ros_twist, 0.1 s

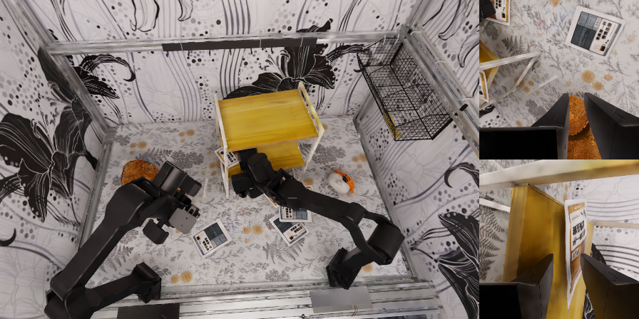R 353 -12 182, 76 42 -50, 47 19 86, 25. L 172 167 247, 28 -23 -93, -71 60 -36, 14. Camera -117 23 971, 52 -3 -85, -6 -100 0

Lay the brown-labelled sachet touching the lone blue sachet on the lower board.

right_twist: {linear: {x: -0.015, y: -0.011, z: -0.002}, angular: {x: 0.00, y: 0.00, z: 0.00}}
right_gripper: {position: 0.025}
left_twist: {linear: {x: 0.000, y: 0.000, z: 0.000}, angular: {x: 0.00, y: 0.00, z: 0.00}}
left_gripper: {position: 0.014}
